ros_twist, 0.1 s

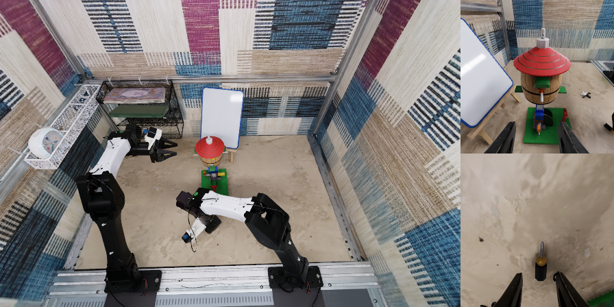R 192 20 42, 3 -7 -100, 74 67 -2, 32. L 446 167 249, 8 -99 -15, -100 -8 -1, 45. Camera -107 -65 902, 62 -1 -78, -2 -100 -1

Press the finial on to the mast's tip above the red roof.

right_twist: {linear: {x: 0.011, y: -0.011, z: -0.058}, angular: {x: 0.00, y: 0.00, z: 0.00}}
right_gripper: {position: 0.031}
left_twist: {linear: {x: 0.000, y: 0.000, z: 0.000}, angular: {x: 0.00, y: 0.00, z: 0.00}}
left_gripper: {position: 0.046}
